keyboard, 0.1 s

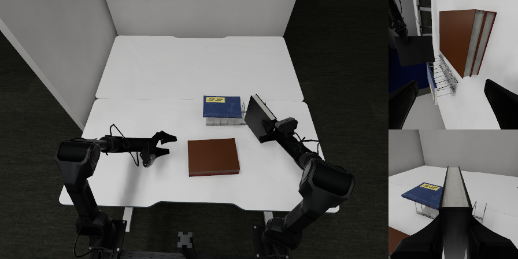R 293 764 535, -39 23 89, 92 1 40, 27. L -120 840 467, 89 40 20, -39 92 -9, 98. Camera 964, -2 84 55, 100 2 0

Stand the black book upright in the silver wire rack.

R> w4 x27
